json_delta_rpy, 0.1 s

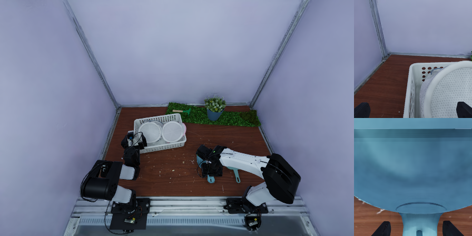R 148 -131 34, -2 -1 -100, 1 -100 1, 58. L 351 322 141, 98 21 -6, 21 -98 -5, 93. Camera -140 35 881, 65 2 -76, 0 -100 -3

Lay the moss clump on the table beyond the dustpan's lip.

{"right": {"position": {"x": 10.4, "y": -10.8, "z": 3.9}, "rotation": {"roll": 0.3, "pitch": -1.3, "yaw": 0.0}, "grip": 0.63}}
